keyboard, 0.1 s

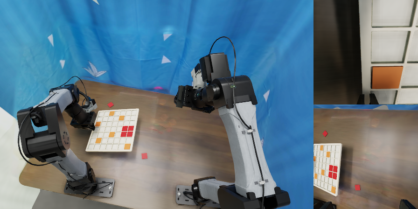R 114 520 351, -30 86 42, 95 32 1, 74. L -288 786 374, 25 96 -9, 96 -26 -8, 7. Camera 836, 2 84 55, 100 -2 0

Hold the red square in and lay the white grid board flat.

R> a26 r4 s1 k2 q1 j3 x6 L> d22 r10 w1 k1 l6 x7
